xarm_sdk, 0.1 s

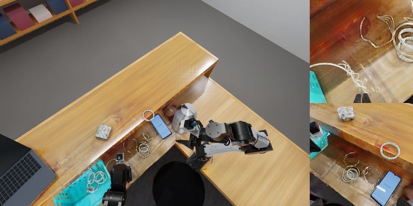R 146 -204 386, 72 47 -52, 54 -84 -1, 79. L 251 95 155, 52 -29 -80, -59 -80 -9, 4. Camera 68 21 1092, 34 -30 -89, -67 -75 0
right.set_servo_cartesian([146.4, -203.7, 385.7, -179.2, -58.9, 32.1])
right.set_gripper_position(706)
left.set_servo_cartesian([250.7, 94.9, 154.9, -173.7, -36.4, -40.0])
left.set_gripper_position(36)

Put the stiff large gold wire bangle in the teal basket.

right.set_servo_cartesian([146.4, -203.7, 385.6, -179.2, -58.8, 32.0])
right.set_gripper_position(713)
left.set_servo_cartesian([242.9, 130.8, 162.3, -175.0, -32.5, -43.1])
left.set_gripper_position(0)
